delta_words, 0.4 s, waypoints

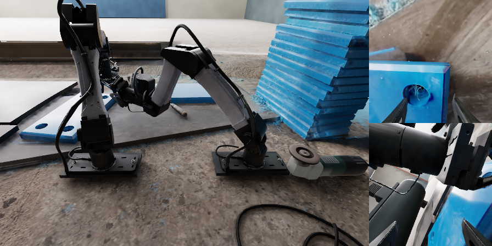R -315 306 736, -92 -11 38, 6 91 42, 80. L -366 370 848, -9 97 21, 98 12 -13, 58. Camera 427, 1 54 84, 100 -2 0

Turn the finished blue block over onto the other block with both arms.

R right 0 L right 5 down 24 near 12 tipnear 2 ccw 1 tipright 1 open 1
